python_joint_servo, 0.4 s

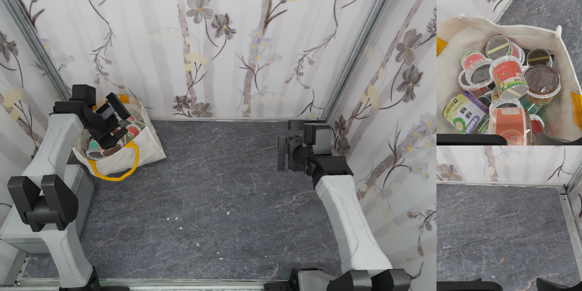R joints 1 72 71 -41 0 -1, 336 -303 230, 75 1 -67, 2 -100 1, 74. L joints 2 115 115 -60 12 55, 479 323 191, 50 -19 -84, -74 -59 -31, 73. Camera -122 -46 895, 62 -3 -78, -2 -100 2
right.servo_j([0.013, 1.252, 1.231, -0.708, 0.006, -0.016])
right.gripper.move(0.074)
left.servo_j([0.040, 2.005, 2.006, -1.039, 0.209, 0.955])
left.gripper.move(0.073)

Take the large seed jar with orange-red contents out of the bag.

left.servo_j([0.051, 1.997, 1.946, -0.982, 0.215, 0.966])
